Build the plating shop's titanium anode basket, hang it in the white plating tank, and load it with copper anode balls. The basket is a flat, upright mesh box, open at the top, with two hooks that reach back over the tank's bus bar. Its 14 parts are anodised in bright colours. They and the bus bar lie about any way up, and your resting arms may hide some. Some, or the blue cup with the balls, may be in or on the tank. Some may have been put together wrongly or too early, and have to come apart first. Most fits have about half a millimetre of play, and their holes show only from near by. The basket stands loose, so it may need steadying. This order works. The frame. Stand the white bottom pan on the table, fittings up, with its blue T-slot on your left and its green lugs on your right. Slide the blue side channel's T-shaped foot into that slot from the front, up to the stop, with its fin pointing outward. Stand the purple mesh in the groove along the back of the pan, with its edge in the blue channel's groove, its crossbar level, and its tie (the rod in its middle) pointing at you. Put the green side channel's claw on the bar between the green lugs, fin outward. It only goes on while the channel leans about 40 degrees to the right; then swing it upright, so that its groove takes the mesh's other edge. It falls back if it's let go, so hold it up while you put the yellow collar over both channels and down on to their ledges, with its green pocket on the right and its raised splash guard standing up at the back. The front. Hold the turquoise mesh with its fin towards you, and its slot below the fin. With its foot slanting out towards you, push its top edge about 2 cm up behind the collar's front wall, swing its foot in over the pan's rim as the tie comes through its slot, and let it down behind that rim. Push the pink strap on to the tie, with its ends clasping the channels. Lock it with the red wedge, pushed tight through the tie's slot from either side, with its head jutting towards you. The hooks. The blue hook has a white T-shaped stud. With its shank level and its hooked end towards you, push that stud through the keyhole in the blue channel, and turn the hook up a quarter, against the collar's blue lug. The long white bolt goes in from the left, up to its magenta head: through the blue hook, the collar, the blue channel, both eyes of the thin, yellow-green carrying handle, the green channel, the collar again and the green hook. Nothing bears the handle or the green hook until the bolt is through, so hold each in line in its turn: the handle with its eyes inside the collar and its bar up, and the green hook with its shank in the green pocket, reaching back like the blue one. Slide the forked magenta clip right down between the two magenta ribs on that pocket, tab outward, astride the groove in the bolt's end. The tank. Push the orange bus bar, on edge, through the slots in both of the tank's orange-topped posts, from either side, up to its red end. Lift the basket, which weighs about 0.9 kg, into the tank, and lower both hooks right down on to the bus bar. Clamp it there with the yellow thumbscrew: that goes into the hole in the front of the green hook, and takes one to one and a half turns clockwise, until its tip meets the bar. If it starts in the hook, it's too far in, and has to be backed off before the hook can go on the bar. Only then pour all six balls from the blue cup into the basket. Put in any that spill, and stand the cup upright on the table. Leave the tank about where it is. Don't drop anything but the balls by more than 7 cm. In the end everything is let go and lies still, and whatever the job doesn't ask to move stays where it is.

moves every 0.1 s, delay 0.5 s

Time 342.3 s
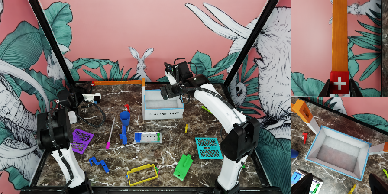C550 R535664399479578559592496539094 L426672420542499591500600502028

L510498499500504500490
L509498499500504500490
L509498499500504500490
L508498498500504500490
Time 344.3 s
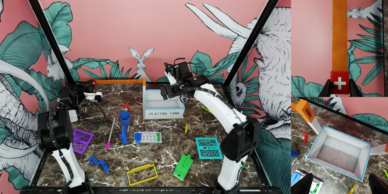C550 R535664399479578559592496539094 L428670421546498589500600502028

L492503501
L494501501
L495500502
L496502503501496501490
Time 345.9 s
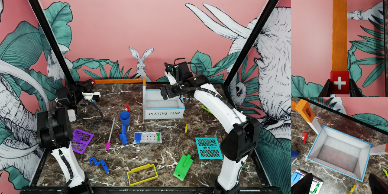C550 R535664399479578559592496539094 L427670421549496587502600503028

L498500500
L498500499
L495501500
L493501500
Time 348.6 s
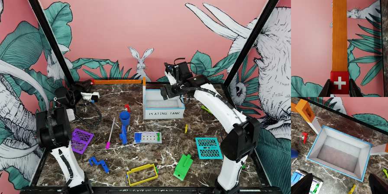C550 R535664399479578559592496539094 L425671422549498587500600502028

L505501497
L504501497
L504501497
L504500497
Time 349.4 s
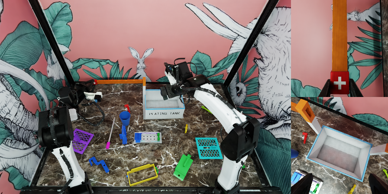C550 R535664399479578559592496539094 L429672423549499587501600501028

L496499499
L495500499
L496500499
L497501500
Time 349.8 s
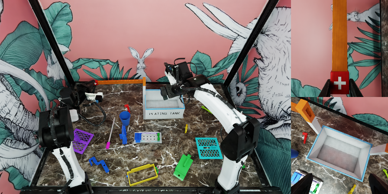C550 R535664399479578559592496539094 L431672422549499587502600500028

L498501500
L498501500
L498501500
hold
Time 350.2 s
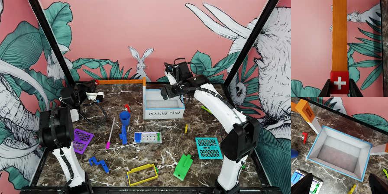C550 R535664399479578559592496539094 L431672422549498587501600501028

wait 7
L514501501
L527501501
L538501502
L547501502
L549501502
L548501501500500499490
L546502501
L547502501
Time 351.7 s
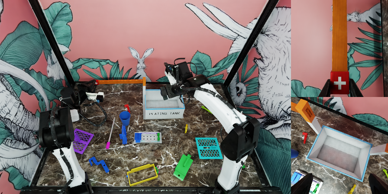C550 R535664399479578559592496539094 L433672422548498587500600501028

L549502500
L550502500
L553502499
L559502498500504500490
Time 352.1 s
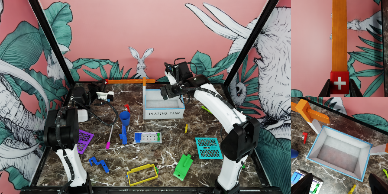C550 R535664399479578559592496539094 L446671423548498588500600502028

L552500497501506500490
L554500497501507501490
L553500497501508501490
L552500498501508501490
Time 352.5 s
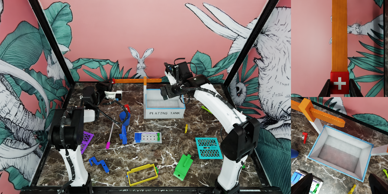C550 R535664399479578559592496539094 L455672425544499590501600501028

L547501497501509500490
L546501497501509500490
L544502497501510500490
L544502497501510500490
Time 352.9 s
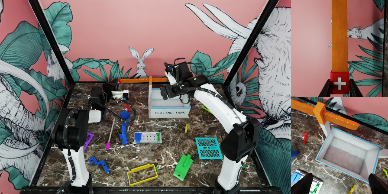C550 R535664399479578559592496539094 L463672425541499591501600501028

L545502497501510500490
L545502496501510500490
L545502496501510500490
L544503496501510500490
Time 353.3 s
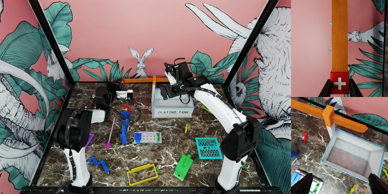C550 R535664399479578559592496539094 L468671425540500592500600500028

L543503496501510500490
L540503495501511500490
L538503495501511500490
L536503495501511500490
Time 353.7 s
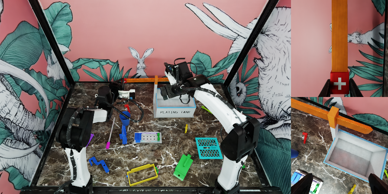C550 R535664399479578559592496539094 L471671426540500592500600500028

L536503495501511500490
L536503495501511500490
L536503495501511500490
L536503495501511500490
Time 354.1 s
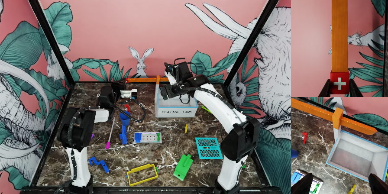C550 R535664399479578559592496539094 L473671426539500592500600500028

L536503495501511500490
L527503494501511500490
L517503494501511500490
L509503493501511500490
L501503493501511500490
L495503492501511500490
L488504491500509500490
L485504491500508499490
L484503491499508500490
L484502491499507500490
L487502491499506500490
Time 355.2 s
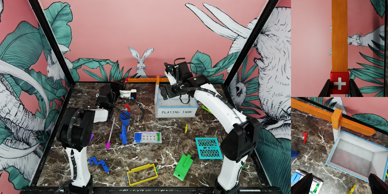C550 R535664399479578559592496539094 L472671426542499591500600501028

L491502492499506500490
L499502493499506500490
L500502493499506500490
L500502493499505499490
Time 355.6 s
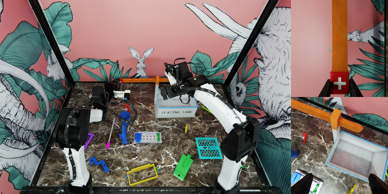C550 R535664399479578559592496539094 L464671425544498590500600502028

L499502493499505499490
L498502493499505499490
L500501494500505500490
L501501494500505500490
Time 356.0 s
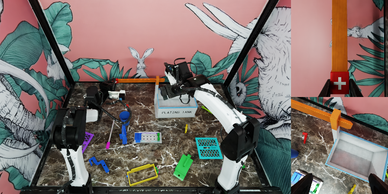C550 R535664399479578559592496539094 L459671425545499589500600502028

L504501494500505500490
L506502494499505500490
L507502494499505499490
L508502494499505499490
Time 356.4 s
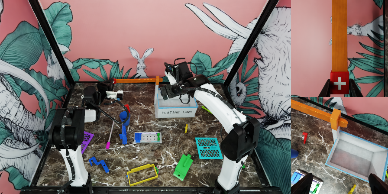C550 R535664399479578559592496539094 L456671425545499589500600501028

L508502494499505499490
L508501494499505499490
L508501494500505500490
L509500495500505500490
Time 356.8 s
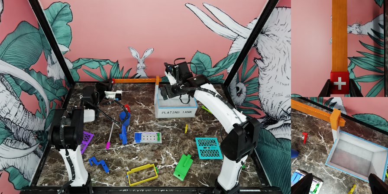C550 R535664399479578559592496539094 L454671425545499589500600502028

L509500496500505500490
L508500497500505500490
L506500497500504500490
L506500497500503500490
L505500498
L505500498
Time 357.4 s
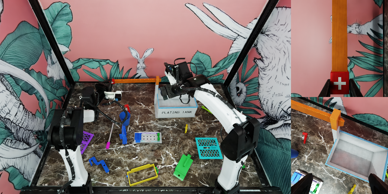C550 R535664399479578559592496539094 L454672424545499589501600501028

L505500499
L505500499
L505500499
L504500499
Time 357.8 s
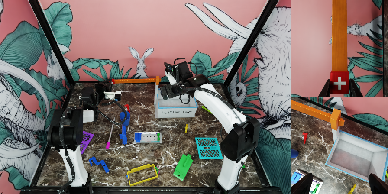C550 R535664399479578559592496539094 L454672424546499589501600501028

L504500499
L504500499
L504500499
L504500499
L504500499
L504500499
L504498502499502500490
L504497504497502501490
L504497504497502501490
L507497504
L508497504
L507497504
L506498505
L505498505
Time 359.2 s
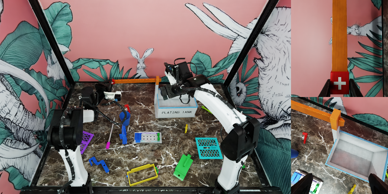C550 R535664399479578559592496539094 L454672424547499588501600500028

L503498506499497500490
L503498507499496500490
L502498507499496500490
L500498508499495500490
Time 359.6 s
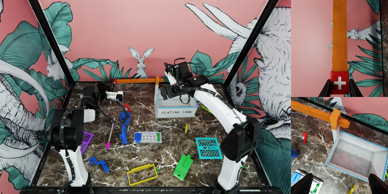C550 R535664399479578559592496539094 L458671423550500587500600500028

L500498508499495500490
L500498509499494500490
L501498509499494500490
L503498509499494500490
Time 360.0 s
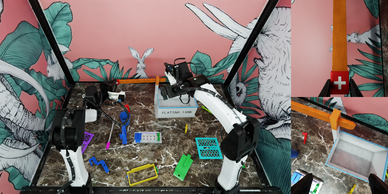C550 R535664399479578559592496539094 L461671423552500586500600500028

L505498509499494500490
L500500500500500500490
L500500500
hold
hold
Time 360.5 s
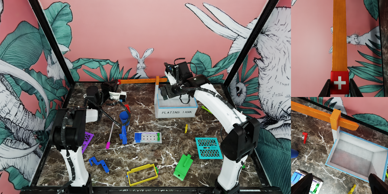C550 R535664399479578559592496539094 L463671423552500585500600500028

L499500503500500500509
L500500506
L500500509
L500500512
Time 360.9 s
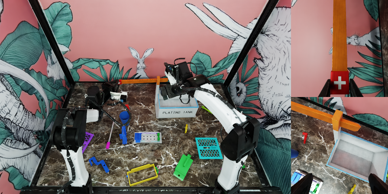C550 R535664399479578559592496539094 L464671422552500585500600500028

L500499512
L499500512
L498501512500497499500
L495501513499495499500
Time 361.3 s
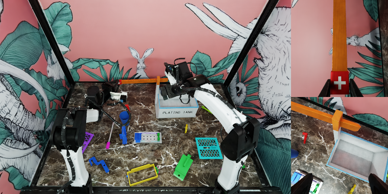C550 R535664399479578559592496539094 L464671422553500585500600500028

L495501513499495499500
L494502511499495499500
L488502509499493499500
L484502508499492499500
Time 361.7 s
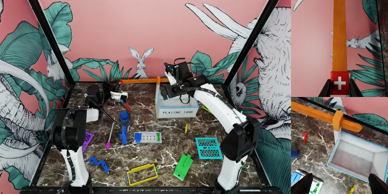C550 R535664399479578559592496539094 L466671422556500583499600500028

L484501508499492499500
L485501507499493499500
L487501507499493499500
L488501506500494499500
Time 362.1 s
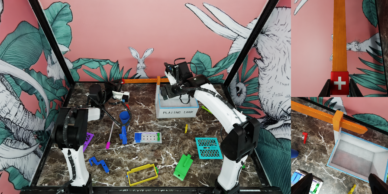C550 R535664399479578559592496539094 L469671423559500581499600501028

L489501505500495500500
L491500503500496500500
L493499502
L497499501
hold
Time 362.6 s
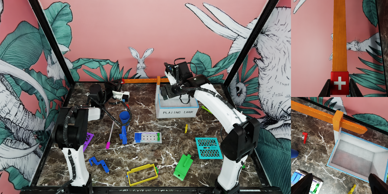C550 R535664399479578559592496539094 L468671424557500582500600500028

L502499499
L502499499
L502499499
L502499498
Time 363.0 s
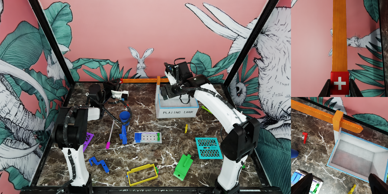C550 R535664399479578559592496539094 L466671425554500584500600499028

L502499499
L502499499
L502499499
L502499499
L502499499
L502499499
L502499499
L502499499
L505499499
L508500499
L509499499
L509500500
L512500500
L513500500
L514500500
L514501500
L513502500
L514502500
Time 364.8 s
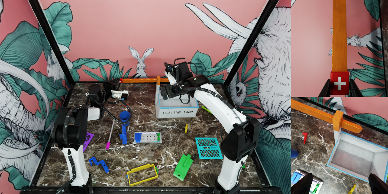C550 R535664399479578559592496539094 L466671425553500585500600500028

L514502500
L513503500
L514503500
L515503500
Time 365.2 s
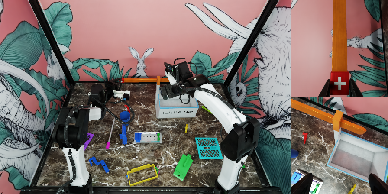C550 R535664399479578559592496539094 L468671425553500585499600501028

L516503500
L518504500
L521504499498502498500
L521504498498502498500
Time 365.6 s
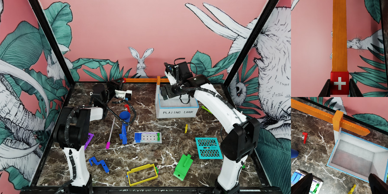C550 R535664399479578559592496539094 L470670425553500585498600501028

L523503497498503498500
L522503497498503498500
L517503499499502498500
L516503499499502498500
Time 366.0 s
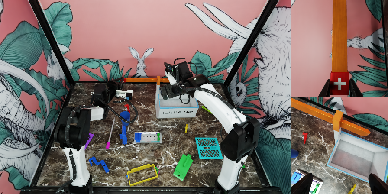C550 R535664399479578559592496539094 L470670426550500587498600501028

L516503499
L516503499499502498500
L517502499
L517503499
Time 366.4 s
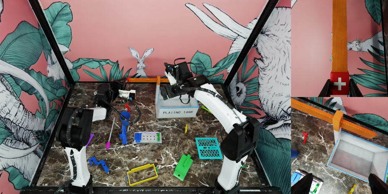C550 R535664399479578559592496539094 L475670426551500586498600501028

L516503499
L516503499
L516503499
L515503499
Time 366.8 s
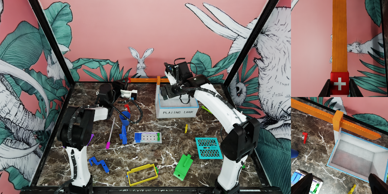C550 R535664399479578559592496539094 L477671426551500586498600501028

L516503498
L519503498498502498500
L520503498498502498500
L522503498498503498500
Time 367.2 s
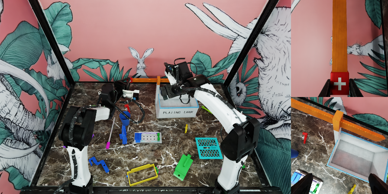C550 R535664399479578559592496539094 L480671426551500586498600501028

L525503497498504498500
L526503496499504498500
L525503495499505498500
L500500500500500500500
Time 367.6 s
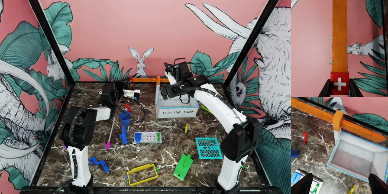C550 R535664399479578559592496539094 L480671426549500587498600501028

hold
hold
L504500499
L507501497
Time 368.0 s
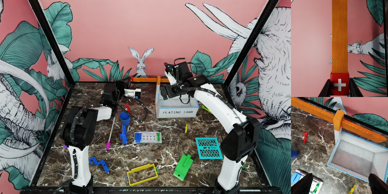C550 R535664399479578559592496539094 L481671428547501588498600500028

L509502496
L507502496
L510503495
L512504493
L513504493
L515505491
L517505490
L518506489
L520506489
L523506489500503500500
L525506489499504500500
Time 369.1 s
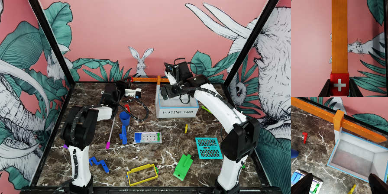C550 R535664399479578559592496539094 L481671428545501589498600500028

L527506489499505500500
L527506490499505500500
L521506492499504499500
L516506495
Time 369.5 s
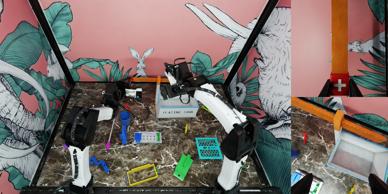C550 R535664399479578559592496539094 L481671428543500590498600501028

L517506496
L518506496
L520506496
L522506496499503499500
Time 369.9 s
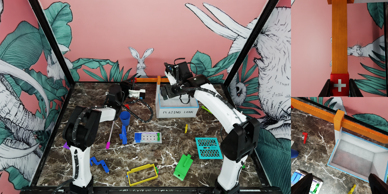C550 R535664399479578559592496539094 L486670426545500589497600501028

L521506496499503499500
L522506496499503499500
L523506496499504499500
L522506496499504499500
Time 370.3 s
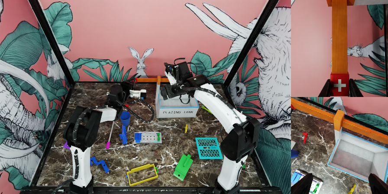C550 R535664399479578559592496539094 L487670426544500590497600501028

L522506496498504499500
L524506495498504499500
L525506495498504499500
L527506494498505499500
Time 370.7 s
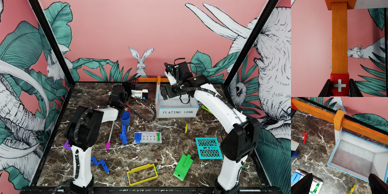C550 R535664399479578559592496539094 L489670426543500590497600502028

L530506493498506499500
L530506493498506499500
L532506492498507499500
L534506491498507499500
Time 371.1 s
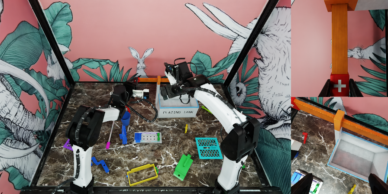C550 R535664399479578559592496539094 L490670427542500591497600502028

L532506491498507499500
L534506491498508499500
L536506490498508499500
L535506490498509499500
